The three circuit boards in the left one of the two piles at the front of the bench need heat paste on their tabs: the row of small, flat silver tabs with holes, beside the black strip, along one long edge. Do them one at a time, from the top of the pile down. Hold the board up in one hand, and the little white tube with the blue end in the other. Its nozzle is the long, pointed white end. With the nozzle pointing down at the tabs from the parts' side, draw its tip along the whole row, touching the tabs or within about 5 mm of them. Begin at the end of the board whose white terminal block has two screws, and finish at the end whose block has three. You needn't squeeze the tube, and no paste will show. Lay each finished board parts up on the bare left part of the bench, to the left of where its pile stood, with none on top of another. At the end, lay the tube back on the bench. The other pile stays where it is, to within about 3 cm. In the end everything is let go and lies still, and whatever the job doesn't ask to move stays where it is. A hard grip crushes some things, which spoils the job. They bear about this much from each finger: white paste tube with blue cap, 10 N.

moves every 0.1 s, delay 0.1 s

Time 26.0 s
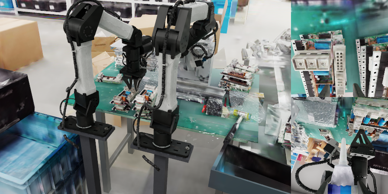C530 R523605513441571539465521409037 L487647518500600506591502458029

L497514497495501502500
L497512497495501502500
L497512497495501502500
L497512497494501502500
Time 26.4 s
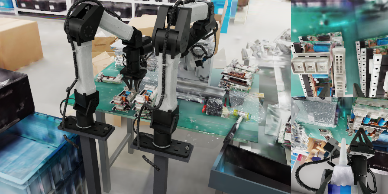C530 R523605513441571539465521409037 L487648518501600507591502458029

L497512496494501502500
L497510497495501501500
L498504497
L499501498
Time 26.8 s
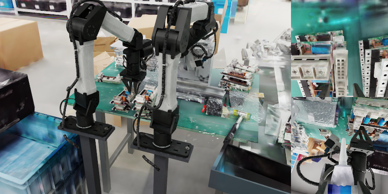C530 R523605513441571539465521409037 L486651517499600503590503457029

hold
hold
hold
hold
